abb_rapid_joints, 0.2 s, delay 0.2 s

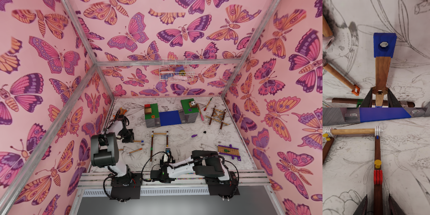R joints 89 121 67 -40 60 94, 150 35 23, 86 -4 -50, -5 -100 -1, 29. L joints 7 93 55 -56 14 -80, 251 297 43, -3 -25 -97, 100 -4 -2, 20. Camera -121 73 886, 64 0 -77, -2 -100 -1
T_ROB_R: MoveAbsJ [89.5,121.1,67.4,-39.8,60.3,94.4], vmax, fine, tool0;
T_ROB_R: g_MoveTo 29.4;
T_ROB_L: MoveAbsJ [7.3,92.8,55.1,-55.9,13.6,-79.7], vmax, fine, tool0;
T_ROB_L: g_MoveTo 20.1;

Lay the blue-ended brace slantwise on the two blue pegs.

T_ROB_R: g_MoveTo 31.0;
T_ROB_L: MoveAbsJ [7.6,90.9,56.4,-57.8,13.7,-79.8], vmax, fine, tool0;
T_ROB_L: g_MoveTo 0.0;
